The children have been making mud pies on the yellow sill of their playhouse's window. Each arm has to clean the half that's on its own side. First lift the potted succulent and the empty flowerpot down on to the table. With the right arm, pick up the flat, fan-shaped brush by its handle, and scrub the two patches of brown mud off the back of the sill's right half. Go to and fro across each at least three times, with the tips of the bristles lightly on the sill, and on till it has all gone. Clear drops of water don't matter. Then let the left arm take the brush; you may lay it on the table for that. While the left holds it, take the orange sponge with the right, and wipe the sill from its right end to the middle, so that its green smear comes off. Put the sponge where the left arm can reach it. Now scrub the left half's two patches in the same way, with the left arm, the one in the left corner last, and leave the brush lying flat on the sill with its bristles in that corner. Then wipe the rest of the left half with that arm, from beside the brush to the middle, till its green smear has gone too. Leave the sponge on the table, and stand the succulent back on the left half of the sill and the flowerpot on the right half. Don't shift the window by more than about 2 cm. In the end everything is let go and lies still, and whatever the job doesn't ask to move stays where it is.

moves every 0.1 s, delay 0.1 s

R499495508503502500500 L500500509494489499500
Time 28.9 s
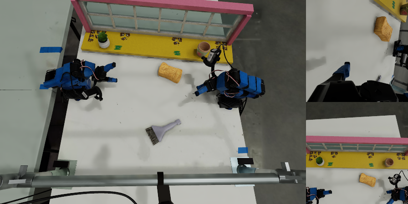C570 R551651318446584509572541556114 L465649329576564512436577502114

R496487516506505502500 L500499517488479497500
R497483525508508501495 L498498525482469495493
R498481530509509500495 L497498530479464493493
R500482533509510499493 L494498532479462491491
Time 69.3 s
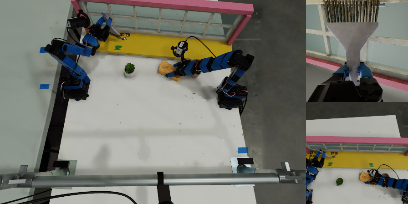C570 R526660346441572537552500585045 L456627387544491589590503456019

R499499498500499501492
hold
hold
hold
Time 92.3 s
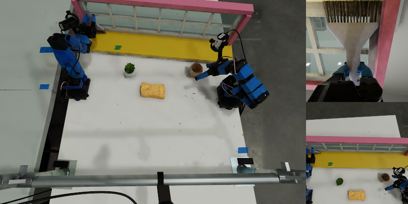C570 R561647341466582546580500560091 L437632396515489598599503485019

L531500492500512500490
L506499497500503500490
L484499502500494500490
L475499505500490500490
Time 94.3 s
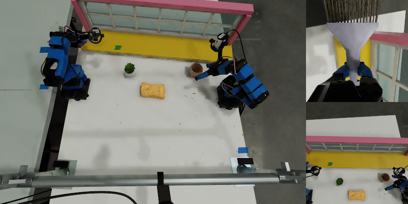C570 R561647341466582546580500560091 L428639370503581559475557422019

L498503492485532519490
L498502494488526513490
L499499498494514506490
L500496501500503501490
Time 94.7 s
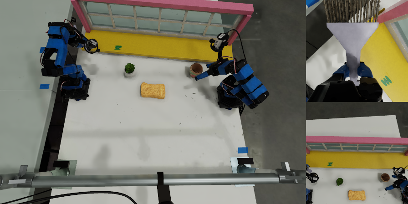C570 R561647341466582546580500560091 L427640367501593536431527433019

L500496502
L501496502503500500490
L501496502503500500490
L500496502503500500490
L500497502
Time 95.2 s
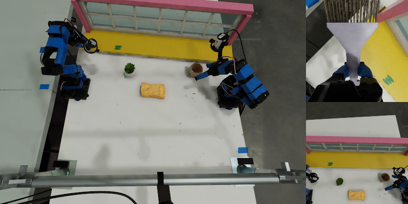C570 R561647341466582546580500560091 L427640367501594535430525434019

L500498501
hold
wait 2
L510506499493512503490
L519513499486525505490
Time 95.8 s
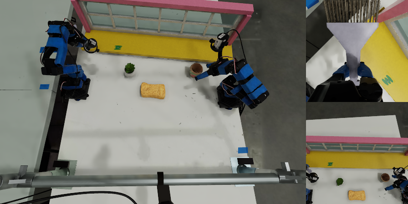C570 R561647341466582546580500560091 L427640368501594535428525435019

L526521498479535508490
L529523499476539508490
L523524500480531506490
L517523503485523504490
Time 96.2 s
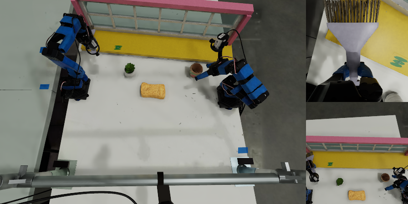C570 R561647340466582546580500560091 L436647370502600507404504471019

L507519505492511502490
L501515507497503501490
L499510506
L500507504
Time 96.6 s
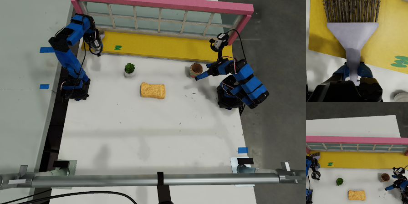C570 R561647340466582546580500560091 L439654372500600497401499486019

L500504502
L500502501
hold
hold
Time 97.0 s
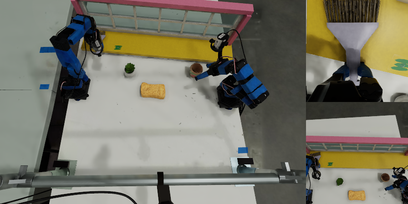C570 R561647340466582546580500560091 L439655373500600496401499487019

L499501500500500500517
L499501500500500500517
L500501499500500500515
L500501499500500500505
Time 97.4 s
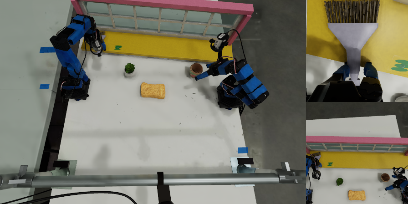C570 R561647340466582546580500560091 L439655373500600497401499487033

hold
hold
hold
L499493499
L498486500500499500500
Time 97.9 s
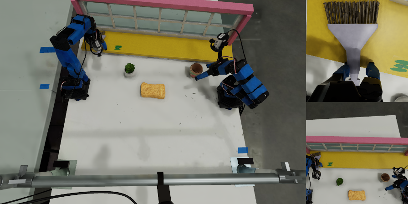C570 R561647340466582546580500560091 L439655373500600497401499487035

L506477500503496499500
L514471500506492499500
L531471496511485496510
L546473492514481492510
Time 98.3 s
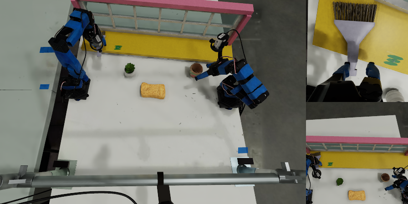C570 R561647340466582546580500560091 L442646373501600502403501475037

L554479482513478487517
L558484475510476481512
L555491465504478478516
L550497460498479476510
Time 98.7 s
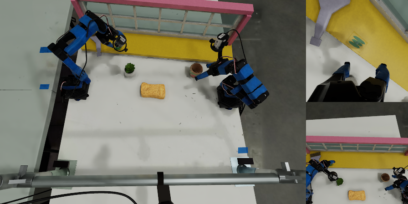C570 R561647340466582546580500560091 L464639365518596522422527444056

L545502455492480475515
L541506450487483475510
L534512446482485477514
L529516443478486478510
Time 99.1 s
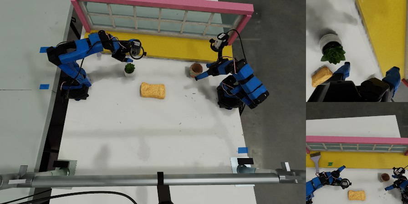C570 R561647340466582546580500560091 L483640347546586521458541419072

L521521442474489482513
L515525442472491486509
L508525451476494491509
L503521461480496495506
